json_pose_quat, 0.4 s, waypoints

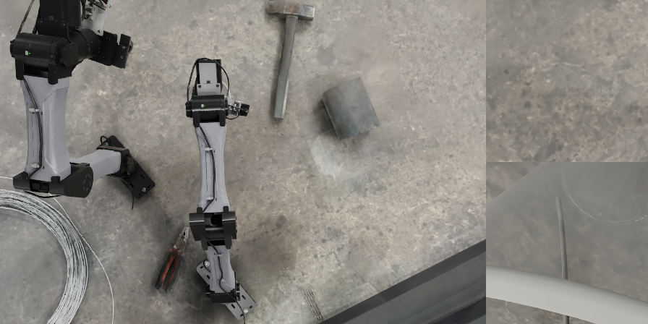R 301 217 130, 3 38 -93, -80 -54 -25, 2. L 218 406 312, 39 23 -89, 50 -86 0, 92. Camera 241 -27 1134, 3 4 -100, 76 -65 0
{"right": {"position": [0.301, 0.217, 0.130], "rotation": [0.179, -0.876, 0.442, 0.072], "gripper": 0.002}, "left": {"position": [0.218, 0.406, 0.312], "rotation": [0.062, -0.939, -0.253, -0.225], "gripper": 0.092}}

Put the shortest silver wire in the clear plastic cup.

{"right": {"position": [0.295, 0.209, 0.115], "rotation": [0.124, -0.879, 0.450, 0.098], "gripper": 0.000}, "left": {"position": [0.218, 0.405, 0.312]}}
